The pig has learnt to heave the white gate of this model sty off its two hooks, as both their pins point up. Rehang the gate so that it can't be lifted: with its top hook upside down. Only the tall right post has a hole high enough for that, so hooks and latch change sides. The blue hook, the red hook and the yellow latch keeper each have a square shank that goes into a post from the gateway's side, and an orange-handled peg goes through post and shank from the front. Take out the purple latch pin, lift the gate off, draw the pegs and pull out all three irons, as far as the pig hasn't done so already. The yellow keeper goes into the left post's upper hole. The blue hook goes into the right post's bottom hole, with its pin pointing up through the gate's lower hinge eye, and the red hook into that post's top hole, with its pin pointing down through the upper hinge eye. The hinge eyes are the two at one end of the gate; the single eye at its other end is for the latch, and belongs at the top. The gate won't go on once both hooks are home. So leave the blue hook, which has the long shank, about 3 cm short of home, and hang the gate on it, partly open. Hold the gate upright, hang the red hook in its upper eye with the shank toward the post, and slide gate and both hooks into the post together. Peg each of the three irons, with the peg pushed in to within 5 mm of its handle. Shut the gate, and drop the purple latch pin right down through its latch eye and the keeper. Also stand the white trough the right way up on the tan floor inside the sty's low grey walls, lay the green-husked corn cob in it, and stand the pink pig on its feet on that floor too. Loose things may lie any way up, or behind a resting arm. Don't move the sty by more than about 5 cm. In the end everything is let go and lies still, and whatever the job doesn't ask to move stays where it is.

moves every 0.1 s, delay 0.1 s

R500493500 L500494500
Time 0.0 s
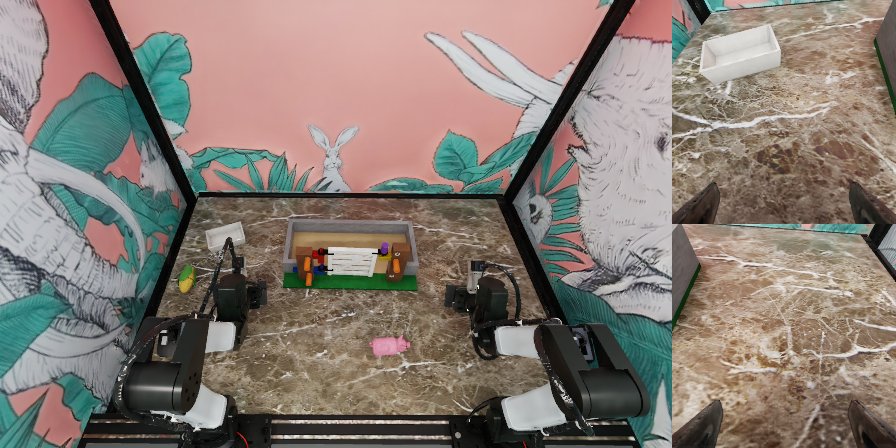C550 R593716364505555583600494498091 L437716367482551584598517511091

R500486501 L500487501
R498468499501498500500 L501471499501502500500
R496452498502496501500 L502453499502504499500
R491444490503489501500 L505444491503509498500
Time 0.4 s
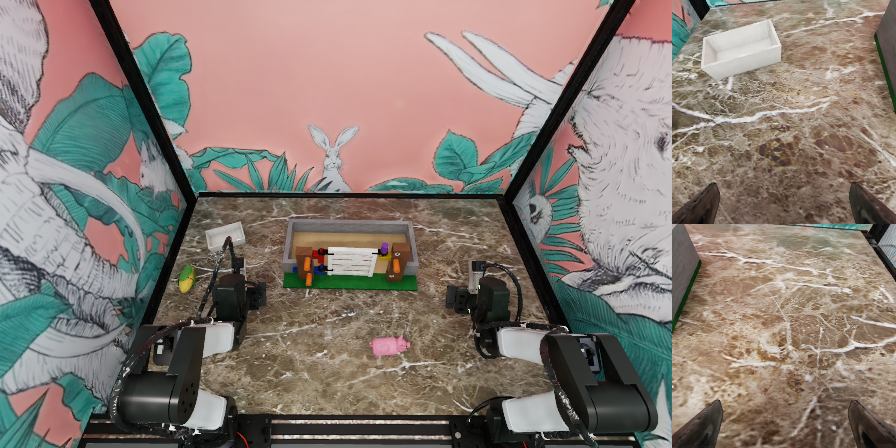C550 R593710362505556583600494498091 L438711365483552584598517510091

R487448480500484502500 L507447482501514498500
R481462467497477502500 L511460468498520498500
R475470461495473502500 L516469461495524497500
R471472458495469502500 L520471458495528497500
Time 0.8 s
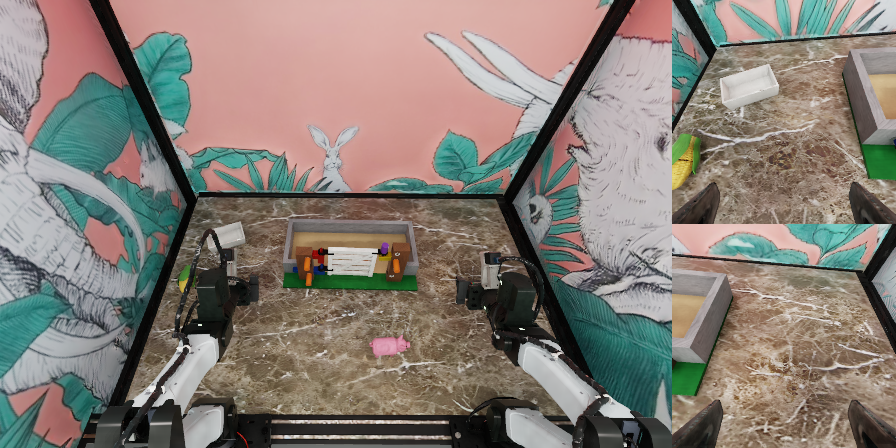C550 R591693355492551586599495512091 L438693358495548588599514498091

R468470457496467503500 L523469457496530496500
R467468456497467503500 L526469457497531496500
R465467455497467504500 L528469456498531495500
R468474462497472504500 L527476463498527496500
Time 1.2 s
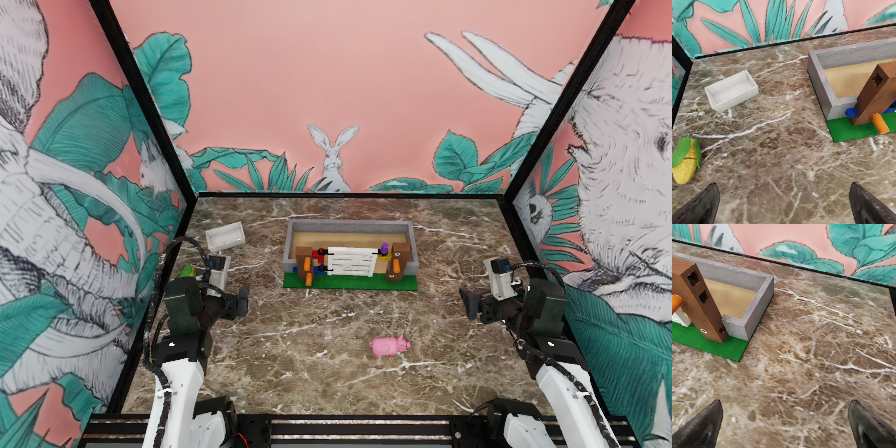C550 R586683343470552580593496537091 L441683346516548586597511476091

R472480469498476504500 L525481470499523496500
R479490478498483504500 L522489481499517497500
R485493486499489503500 L516492488500512497500
R489492492501492502500 L511492494501508498500
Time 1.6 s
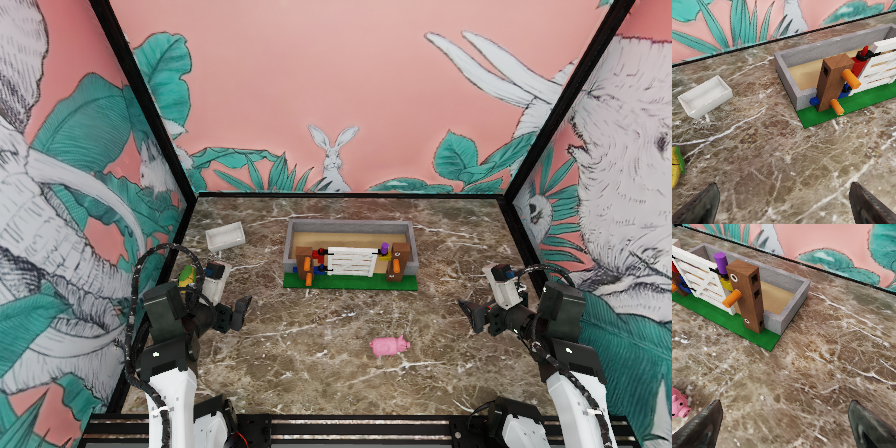C550 R582680336457553573586499551091 L445680339530550581592508462091

R492489496502495502500 L507489497502505499500
R493488497502495502500 L505488499503504500500
R494488498503496502500 L504488500503503500500
R494488498503496502500 L503488500504503500500
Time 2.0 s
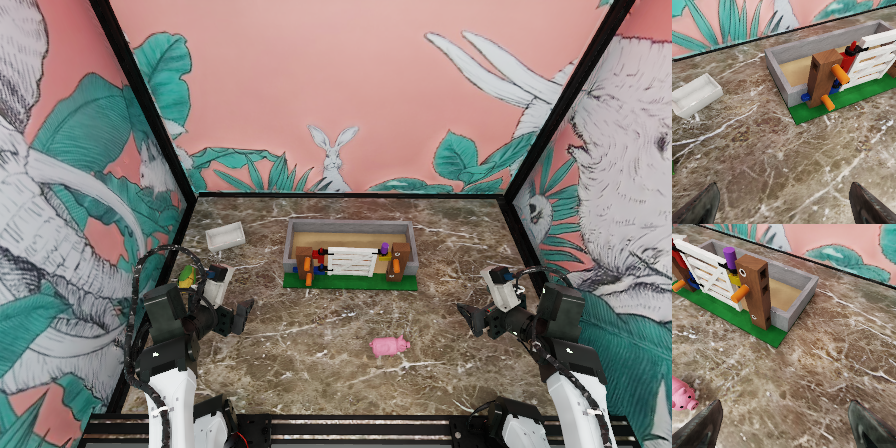C550 R581680335456554572585500553091 L446680338532550580591507460091

R495488499503497501500 L503488501504503499500
R495488499503497501500 L503488501504503500500
R495488499503497501500 L503488501503502500500
R495488499503497501500 L503488501503502500500
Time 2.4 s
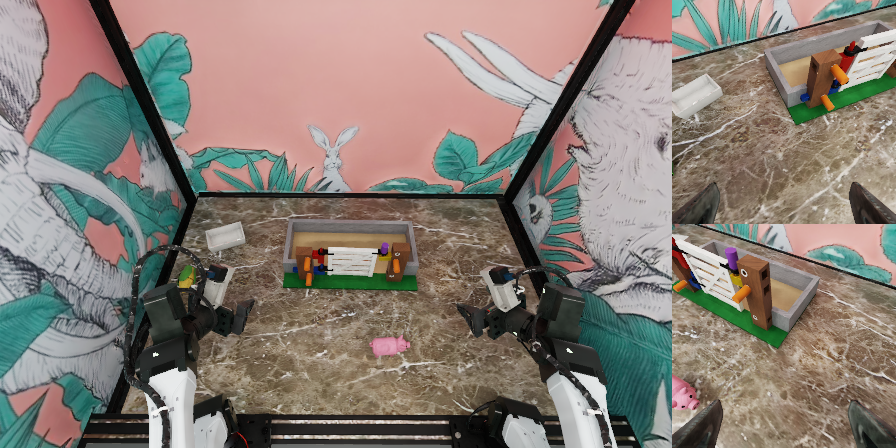C550 R581680335455554572585500553091 L446680338532550580591507459091

R496488499503497501500 L503488501503502500500
R496488499503497501500 L502488501503502500500
R496490499502497501500 L502489501503502500500
R496491499502498501500 L502489501503502500500
R496492499502498501500 L503489501503502500500
